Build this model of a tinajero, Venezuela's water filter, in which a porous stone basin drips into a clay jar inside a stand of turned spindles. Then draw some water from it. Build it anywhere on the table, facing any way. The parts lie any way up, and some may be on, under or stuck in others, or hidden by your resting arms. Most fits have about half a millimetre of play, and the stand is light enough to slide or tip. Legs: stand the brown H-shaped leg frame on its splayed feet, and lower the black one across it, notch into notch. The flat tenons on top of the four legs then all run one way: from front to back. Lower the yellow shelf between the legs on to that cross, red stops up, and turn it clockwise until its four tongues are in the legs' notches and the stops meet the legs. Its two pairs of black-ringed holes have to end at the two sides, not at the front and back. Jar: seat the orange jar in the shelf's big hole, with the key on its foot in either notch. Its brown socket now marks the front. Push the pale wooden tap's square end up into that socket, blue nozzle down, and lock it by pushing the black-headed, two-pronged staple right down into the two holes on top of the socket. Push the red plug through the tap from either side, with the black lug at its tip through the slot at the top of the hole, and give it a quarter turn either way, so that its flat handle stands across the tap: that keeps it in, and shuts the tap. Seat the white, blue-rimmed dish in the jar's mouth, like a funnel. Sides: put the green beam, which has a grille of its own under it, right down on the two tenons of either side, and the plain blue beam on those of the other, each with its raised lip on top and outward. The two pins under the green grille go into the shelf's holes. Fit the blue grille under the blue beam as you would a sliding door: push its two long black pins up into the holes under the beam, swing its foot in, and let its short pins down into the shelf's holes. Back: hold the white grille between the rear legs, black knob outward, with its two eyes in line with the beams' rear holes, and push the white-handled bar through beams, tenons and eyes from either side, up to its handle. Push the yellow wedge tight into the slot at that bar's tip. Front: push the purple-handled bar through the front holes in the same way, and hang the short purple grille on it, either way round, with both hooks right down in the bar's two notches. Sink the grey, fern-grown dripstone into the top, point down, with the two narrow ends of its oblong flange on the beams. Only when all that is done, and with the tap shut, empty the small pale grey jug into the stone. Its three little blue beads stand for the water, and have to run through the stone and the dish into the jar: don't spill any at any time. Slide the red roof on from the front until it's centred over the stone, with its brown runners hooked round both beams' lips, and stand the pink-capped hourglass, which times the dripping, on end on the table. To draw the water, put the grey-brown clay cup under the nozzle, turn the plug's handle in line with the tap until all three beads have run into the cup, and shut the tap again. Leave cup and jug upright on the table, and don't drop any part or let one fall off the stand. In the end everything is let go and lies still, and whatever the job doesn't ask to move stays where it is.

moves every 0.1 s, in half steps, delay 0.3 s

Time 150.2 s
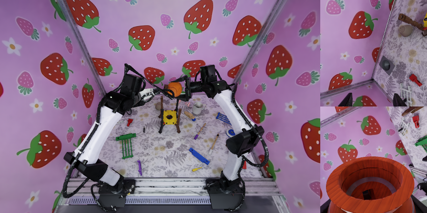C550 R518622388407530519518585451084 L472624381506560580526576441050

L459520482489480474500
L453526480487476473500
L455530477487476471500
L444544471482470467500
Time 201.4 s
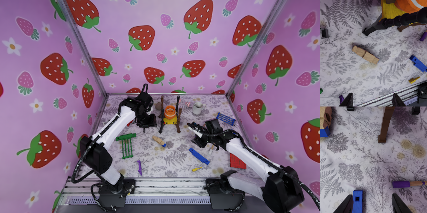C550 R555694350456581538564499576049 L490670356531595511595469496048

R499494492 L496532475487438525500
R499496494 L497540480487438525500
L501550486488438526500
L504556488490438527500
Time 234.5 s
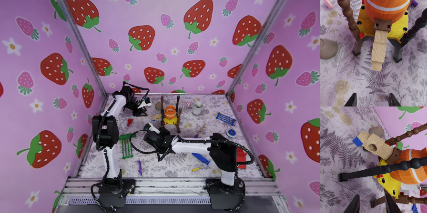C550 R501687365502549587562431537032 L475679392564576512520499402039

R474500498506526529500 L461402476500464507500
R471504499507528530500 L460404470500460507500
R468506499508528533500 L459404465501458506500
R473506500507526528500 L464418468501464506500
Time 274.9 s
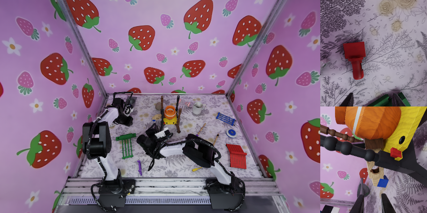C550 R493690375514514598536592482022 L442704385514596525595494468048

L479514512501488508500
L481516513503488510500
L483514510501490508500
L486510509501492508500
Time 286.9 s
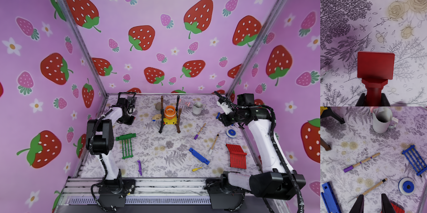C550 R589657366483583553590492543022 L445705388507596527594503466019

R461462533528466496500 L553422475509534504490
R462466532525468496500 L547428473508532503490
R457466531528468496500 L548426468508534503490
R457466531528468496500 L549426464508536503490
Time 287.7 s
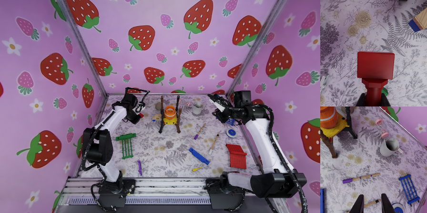C550 R579651372470574560573477564022 L461687381513594531577510437019

R453474523528468499500 L542436444504536501490
R451476523530466497500 L539436437503536500490
R453480520527470497500 L534442440502534501490
R453486517527468497500 L533444432500536500490
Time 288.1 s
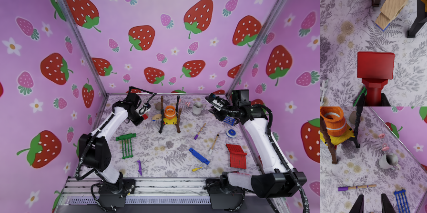C550 R573647375462568563562468571022 L468679374517594530564513424019

R451492516525468496500 L531446428500536500490
R455496514524470498500 L527452430500534500490
R451494513524468498500 L523454422498536499490
R449492512527466497500 L519456417498536499490
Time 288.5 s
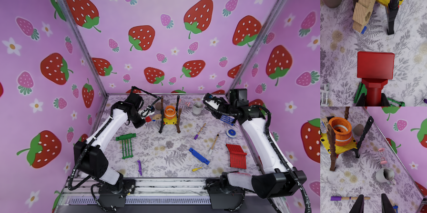C550 R566644377454561565551458575022 L474672364521594527549514414019

R451494509524470498500 L517462423497534498490
R445494507528466499500 L514470421494534498490
R439494505531462498500 L509478417493534500490
R433494503536458499500 L503496428491528498490
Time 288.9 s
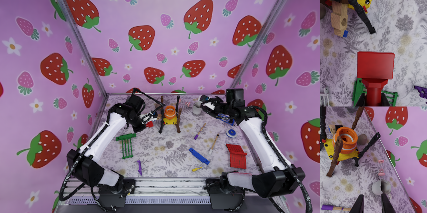C550 R560642378445555564538449577022 L477666353525594524533515407019

R430494501537458500500 L501510438491524498490
R431496496538458498500 L498516459490514500490
R429496492540456500500 L502510477493510500490
R430496491542456501500 L505502486494506498490
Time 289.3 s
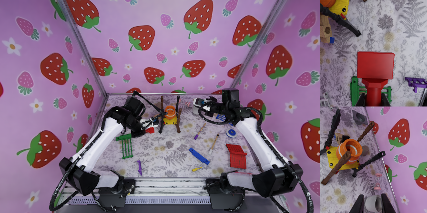C550 R551642378435547560523438575022 L478664343529594519520514403019

R431498486542456501500 L504500488496504499490
R431500482540456502500 L503500490
R431502476542458504500 L503500490
R433506470542458504500 L502500491
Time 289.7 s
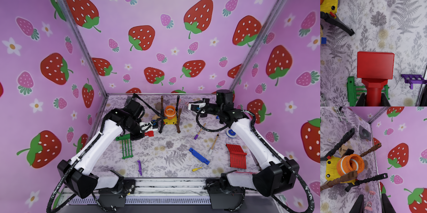C550 R541642377424538552508426566022 L478665342529594517516513402019

R435508467542458504500 L502500494
R437508464542458506500
R438510462542458506500
R440516456542458506500
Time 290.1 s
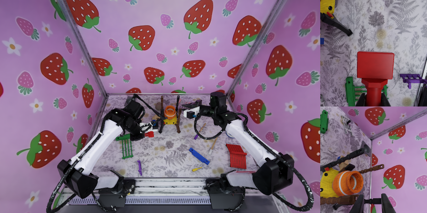C550 R530643373414530541496415552022 L478666341529595515515511402019

R441516452543458509500
R443520446543458509500
R445524442542458511500
R446528438542458511500
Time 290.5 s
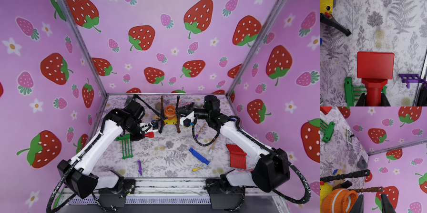C550 R521646367406521527489407535022 L478666340529595515515510402019

R449530435542460514500
R448534432542460514500
R451534434539464514500
R467524451531472513500
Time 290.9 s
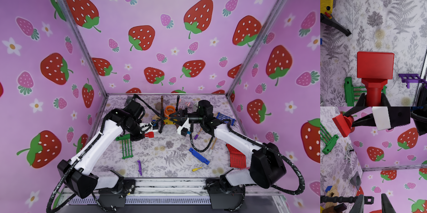C550 R512651358401514509487402515022 L478666340529595515515510402019

R471522461524478511500
R475520469520484510500
R474524471517486507500
R479528472512488507500
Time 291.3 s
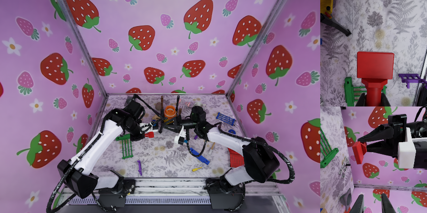C550 R505655350401509495491400499022 L478666340529595515515510402019

R485522479509492504500
R486518485508494503500
R488516489505496504500
R486520492
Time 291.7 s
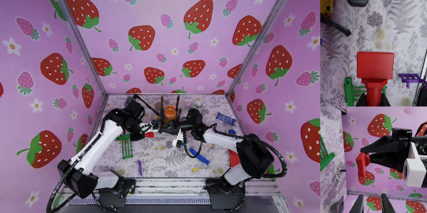C550 R501658347401507489494401492022 L478666340529595515515510402019

R486520492
R485520494
R489516494
R494514498
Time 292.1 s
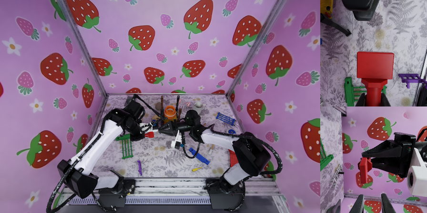C550 R498659345401506487496401489022 L478666340529595515515510402019

R497512500
R499512502
R499512502
R500512500
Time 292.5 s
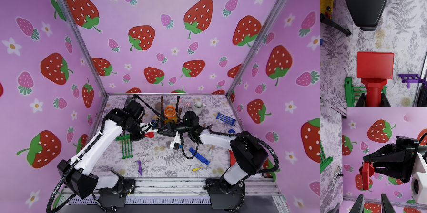C550 R497660344401505485497401488022 L478666340529595515515511402019

R501510498
R501506498
hold
hold
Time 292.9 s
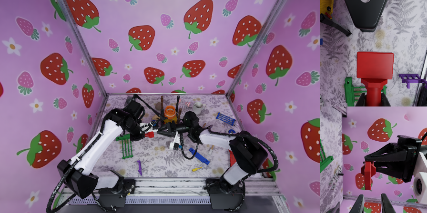C550 R497661345401505487496401489022 L478666340529595515515511402019

hold
R490502497
R479502495
R470504493
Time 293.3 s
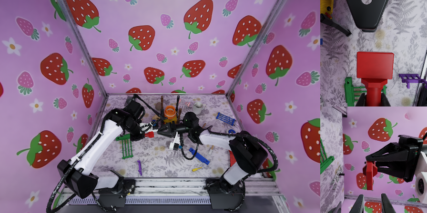C550 R497661345401505487496401490022 L478666340529595515515511402019

R468500496
R476490502
R477482508505504504500
R476476509505504506500
R474476508505502506500
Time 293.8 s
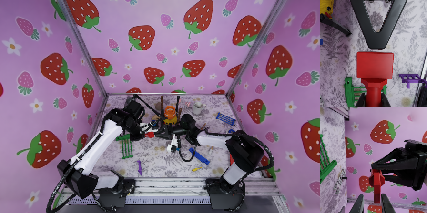C550 R493665342401507486494401492022 L478666340529595515515511402019

R478476506505500506500
R476474505506500505500 L508498499499500494490
R475472504508502506500 L510496500499502492490
R470472503508502506500 L513496499499502492490
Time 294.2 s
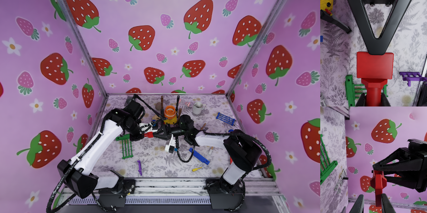C550 R491666342401507486493400493022 L477666340526595515516511402019

R469472502508500506500 L513496499499502492490
R473472503508500506500 L517496500502504491490
R475470504508502506500 L519494501502504491490
R478470503508502506500 L522494501503504490490
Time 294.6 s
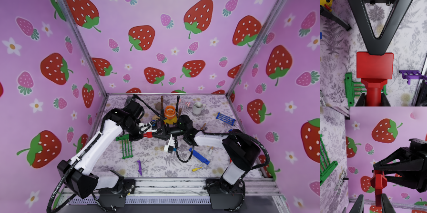C550 R490666342401508486493400493022 L475666340525596515517510402019

R478470503508502506500 L522494501503504490490
R478470503508502506500 L522494501503504490490
R478470503508502506500 L522494501503504490490
R478470503508502506500 L522494501503504490490
R478470503508502506500 L522494501503504490490
R478470503508502506500 L522494501503504490490
R478470503508502506500 L522494501503504490490
R478470503508502506500 L522494501503504490490
R478470503508502506500 L522494501503504490490
R478470503508502506500 L522494501503504490490
R478470503508502506477 L522494501503504490490
R478470503508502506477 L522494501503504490490
R482478501505502504492 L523494502501506488490
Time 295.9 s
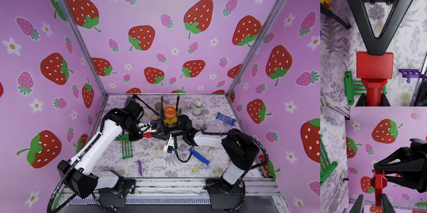C550 R489666342401508486493400493022 L475666340524596514517510402019

R484486501 L525492503502506487490
R484486501 L525492503502506487490
R484486501 L525492503502504487490
R484486501 L525492503502504487490
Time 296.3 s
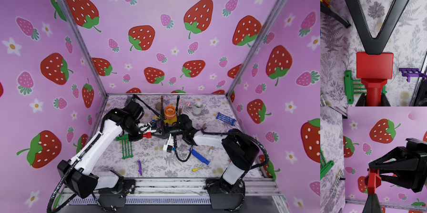C550 R489664343401506486495401491000 L474666340523596514517510402019

R484486501 L525492503502504487490
R484486501 L525494503504504488490
R484486501 L525492503504506488490
R484486501 L525492503502504487490
R484486501 L525492503502504487490
R484486501 L525494503504504488490
R484486501 L525492503504506488490
R484486501 L525492503502504487490
R484486501 L525494503502504487490
R484486501 L525492503504504488490
R484486501 L525492503504506488490
R484486501 L525494503502506487490
R496488505 L525492503504504488490
R507488508 L525492503502504487490
R514490508 L525492503502504487490
R518488509 L525492503504506488490
R521486508 L522494501501504488490
R521488505 L518496499500504490490
R522486504 L512498497499502494490
R522488501 L506500495
R523488502503500500500 L502500494
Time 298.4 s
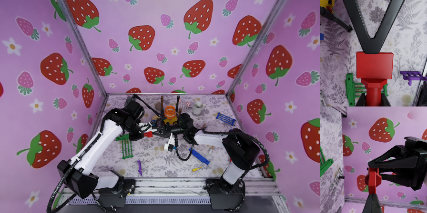C550 R491663344401505487496401490000 L477666341527595516517511402019

R517490500504500501540 L496502495
R513490499504500501540 L492502497
R510490497504500501528 L488504499
R510490497 L467510501498494516490
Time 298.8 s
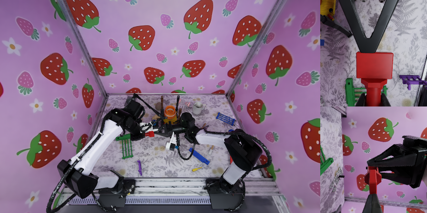C550 R493663345401505487496401491014 L479665341531594515515511402019

R510490497 L459514502500492520490
R510490497 L460514500500492520490
R510490497 L463512503501492518490
R510492497 L469510505501494516490
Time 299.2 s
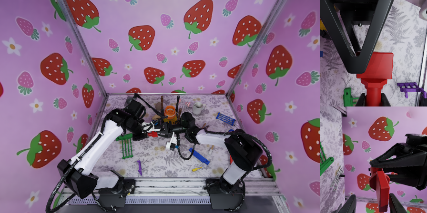C550 R493663345401506487496401491042 L483664340538592513512509401019

R506496499 L478508503501496513490
L486504502501498508490
L493502502
hold
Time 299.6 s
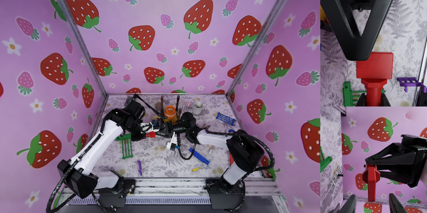C550 R494661344401505487496401489042 L479665340532594514515509402019

hold
hold
hold
hold
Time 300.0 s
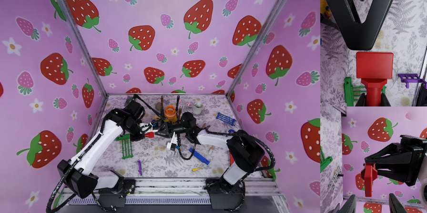C550 R494661344401505487496401489042 L478666340529595514515510402019

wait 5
R492502497
R483502493
R476504492
R472504494
R475504497
R476504502
R474504505499504502500
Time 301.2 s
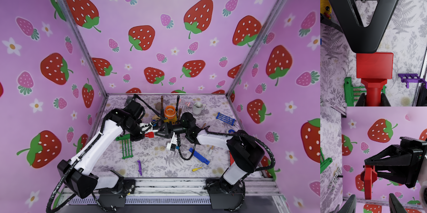C550 R492661343401505486496401489042 L478666340529595514515510402019

R472502504
R470498503
R470494503
R472490504
